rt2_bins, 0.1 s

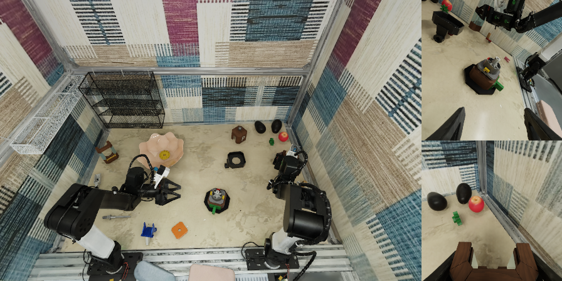R 396 -454 122, 83 -46 -31, -48 -88 1, 76. L 244 69 106, 1 -99 -15, -83 -10 55, 67. Camera -132 -73 893, 64 -1 -77, -3 -100 -1

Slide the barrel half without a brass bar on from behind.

0 128 128 127 128 128 128 76 128 128 128 128 128 128 71
